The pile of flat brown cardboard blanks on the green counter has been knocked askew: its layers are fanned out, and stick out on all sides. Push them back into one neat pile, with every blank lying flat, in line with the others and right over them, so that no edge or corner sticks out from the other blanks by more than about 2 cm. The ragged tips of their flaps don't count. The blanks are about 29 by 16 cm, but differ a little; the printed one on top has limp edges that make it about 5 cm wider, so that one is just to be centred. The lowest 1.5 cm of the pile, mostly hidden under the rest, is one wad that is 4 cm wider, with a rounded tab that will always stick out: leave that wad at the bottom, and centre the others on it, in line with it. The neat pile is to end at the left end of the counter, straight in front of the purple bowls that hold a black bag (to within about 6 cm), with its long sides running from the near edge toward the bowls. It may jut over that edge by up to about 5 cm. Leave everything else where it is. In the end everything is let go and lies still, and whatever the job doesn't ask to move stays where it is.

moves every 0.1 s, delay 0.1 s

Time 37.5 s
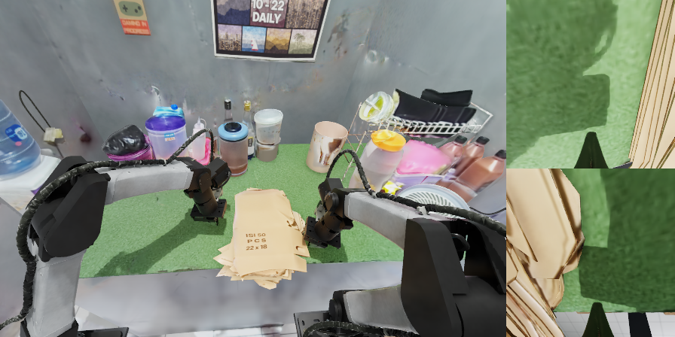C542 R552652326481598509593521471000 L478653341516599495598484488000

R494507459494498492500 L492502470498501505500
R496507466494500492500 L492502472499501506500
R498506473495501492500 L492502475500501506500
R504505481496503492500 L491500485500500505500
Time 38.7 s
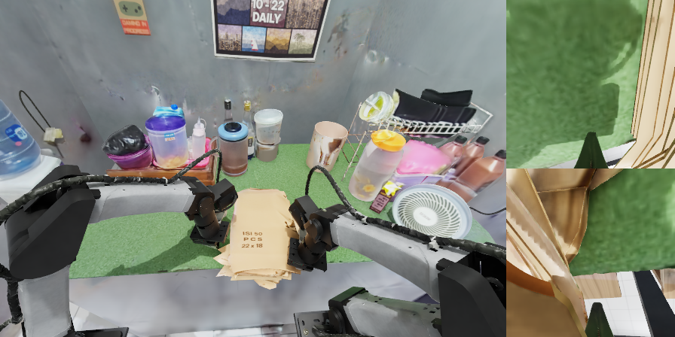C542 R539654311484599501596516476000 L480657324512599490597486482000

R502502503501502494500 L486497502501498505500
R505500504502503494500 L486497502501498505500
R506500505502502495500 L487497501501498505500
R506499505502502495500 L489498500500498504500
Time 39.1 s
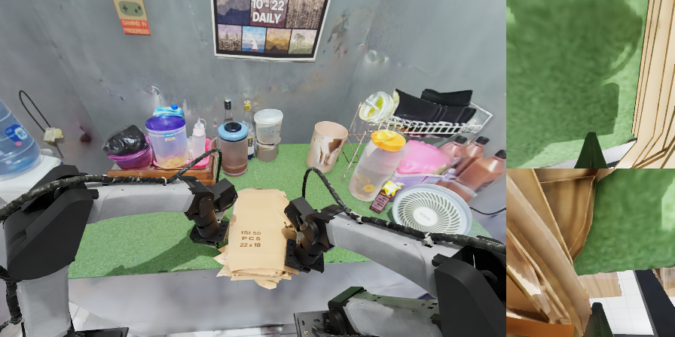C542 R538655310485599500596514476000 L480656324511599492597487482000

R506499505502502495500 L492500499499499503500
R506499505502502496500 L494501499
R506499505502501496500 L497501500
R506499505502501496500 L498501501
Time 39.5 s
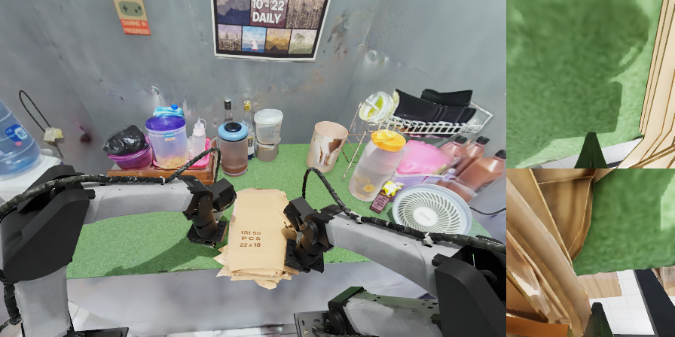C542 R538655310486599500596514475000 L477656324508599492598490482000

R505499504502501497500
R504499503
R503500501
hold
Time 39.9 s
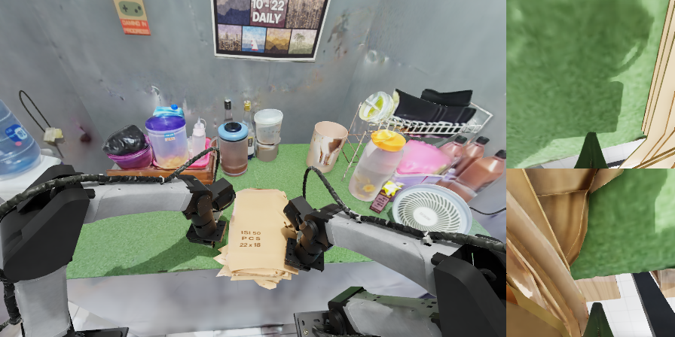C542 R539655311488599502596512474000 L477656324508599491598491483000

hold
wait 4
R499499500 L502500500
R499498500 L502500500
R499498500500500500540 L502500500500500500540
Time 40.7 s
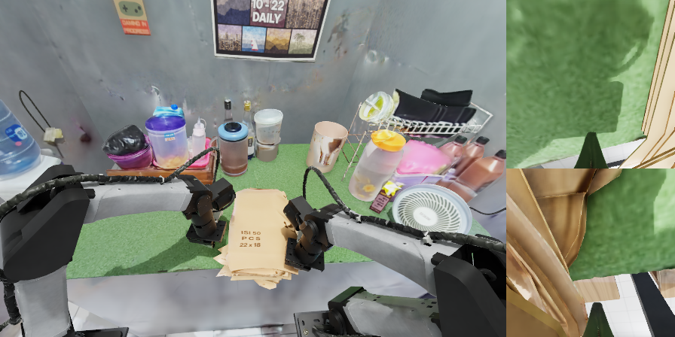C542 R539655312489599502596511474000 L477656324508599491598491483000

R499498500500500500540 L502501500500500500540
R499499500500500500540 L502501500500500500540
R495499503501500503540 L502500500500500500540
R493498504501500504540 L502500500500500500540
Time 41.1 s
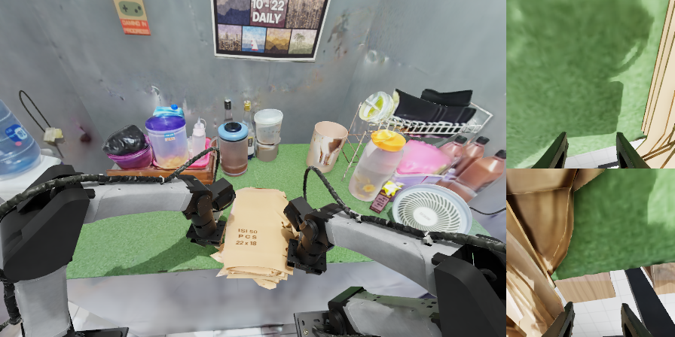C542 R541655310493600500596506474055 L477656324508599491598491483056

R491499506502500505528 L503500500500500500526
R486499508503500507513 L505500502501500498511
R483499509503499508506 L507500502
R482499509503499509500 L507500501
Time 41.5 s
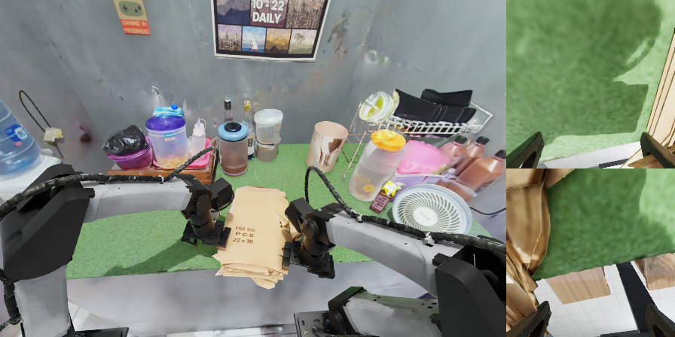C542 R544655309498600499596502473091 L475656324506599491598493484091

R482499509504499509500 L507500501
R482499509504499509500 L507500501
R479499510504499511500 L508500501501500497500
R476498511505499512500 L509500501501500497500
R473498512506499513500 L508500501500500497500
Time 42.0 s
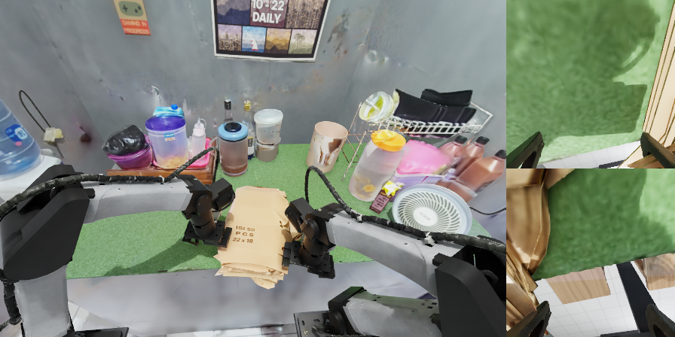C542 R544655309498600499596502473091 L476656324507599491598492483092

R472498513506499514500 L508500501500500497500
R473498513506499514500 L508500501500500497500
R473498513505499514500 L508500501500500497500
R473498513505499514500 L508500501500501497500
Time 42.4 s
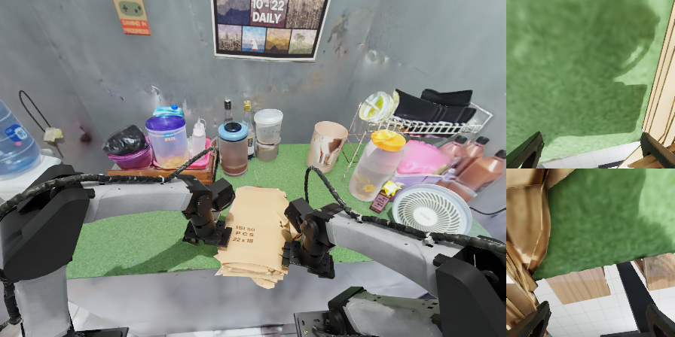C542 R544655309498600499596502473091 L476656324507599492598492484092

R473498513505499514500 L508500501500501497500
R473498513506499514500 L508500501500501497500
R473498513506499514500 L508500501500501497500
R473498513505499514500 L508500501500500497500
R473498513505499514500 L508500501500500497500
R487495508505499512460 L499496502500500498460
R501491504504499511460 L491493504500500498460
R517489497502499506472 L480491504500500501473
R527493490498498500468 L472491498500500505467
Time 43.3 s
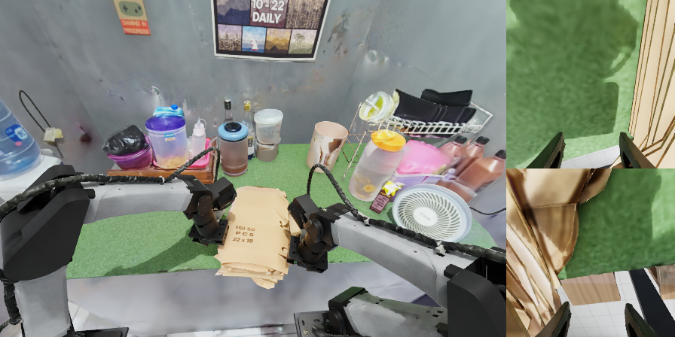C542 R542652313487599506595514472051 L479655325513599493598486483051

R526497485494495497472 L468491495500499506470
R521500496493495497475 L468492478503500506474
R517499509494495497487 L468495465505500505487
R513499519495495498493 L469496460507499505494
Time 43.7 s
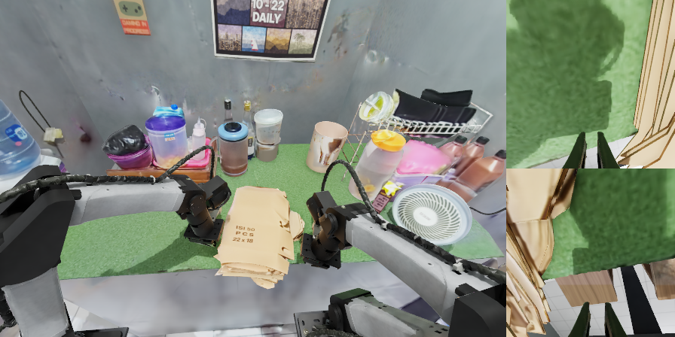C542 R549650313488599506595513471012 L476654323514599494597485483009

R511499528497495499500 L475496462509498504494
R511500533498496499500 L477497468510496504495
R512500537498496499500 L476499470510495505500
R511501539499496499492 L486500471511494508500
